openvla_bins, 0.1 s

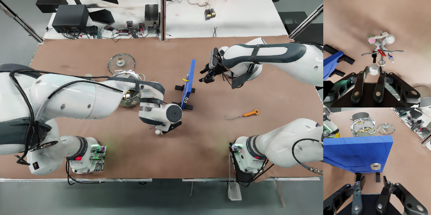R 256 -201 836, -53 19 83, 21 -92 35, 58. L -10 42 847, -17 6 98, -88 45 -18, 38. Camera 935, -1 -35 -94

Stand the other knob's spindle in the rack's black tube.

128 128 128 128 128 128 172 128 129 130 128 128 128 0
